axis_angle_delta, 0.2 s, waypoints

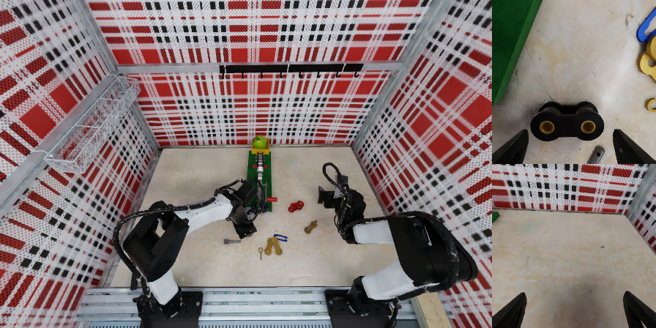R 394 -314 99, 94 -8 -34, -6 -100 7, 93. L 260 58 42, 7 -24 -97, -92 -38 2, 82. Camera -50 52 806, 64 0 -77, -1 -100 -1

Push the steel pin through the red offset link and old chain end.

right position: 0.0 0.0 0.0
left position: -0.6 1.9 3.7; rotation: -0.88 -0.30 -0.37 10.4; gripper: 8.1
